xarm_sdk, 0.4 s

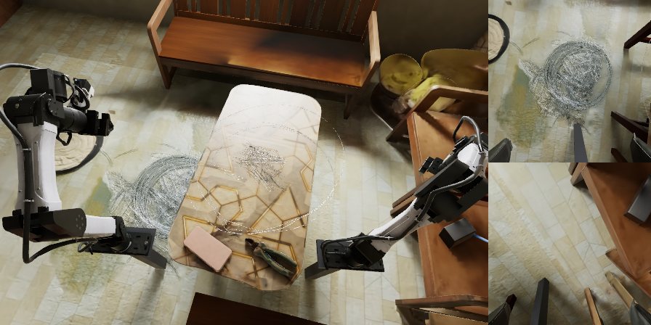R 277 -711 357, 6 -19 -98, -60 -79 12, 92. L 271 442 582, 48 2 -88, 1 -100 -1, 92. Camera -180 -16 1241, 48 1 -88, 6 -100 2
right.set_servo_cartesian([276.6, -710.6, 357.1, 172.8, -9.3, -36.1])
right.set_gripper_position(850)
left.set_servo_cartesian([271.2, 442.3, 582.1, -179.2, -28.6, 0.3])
left.set_gripper_position(850)

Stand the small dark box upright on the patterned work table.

right.set_servo_cartesian([268.1, -755.9, 318.7, 171.1, -9.5, -40.2])
